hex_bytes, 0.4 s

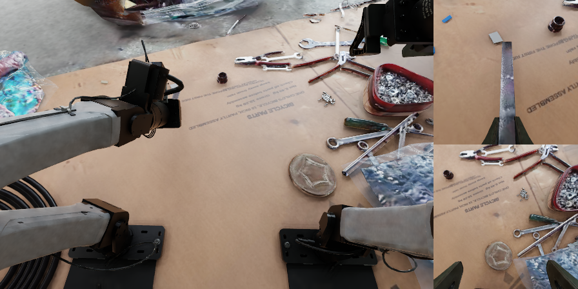R 284 242 342, -1 88 48, 100 1 1, 92. L -127 463 391, 8 73 68, 100 -7 -4, 18. Camera 549, 0 85 53, 100 0 0

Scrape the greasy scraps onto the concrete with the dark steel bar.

8008008008008008000007BE7EE8008147B6806FFF
